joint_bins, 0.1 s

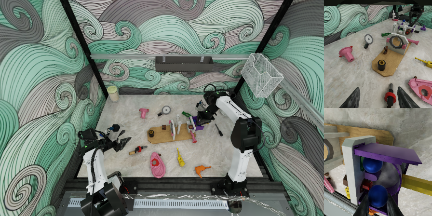R joints 10 116 101 -77 -20 -5, 363 -178 121, -8 33 -94, 25 -91 -34, 26. L joints 34 53 36 -47 66 61, 231 273 193, 65 -67 -36, -71 -70 1, 58. Camera -132 66 861, 65 1 -76, 1 -100 0

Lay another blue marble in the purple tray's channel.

128 128 128 128 128 128 0 128 128 128 128 128 128 157
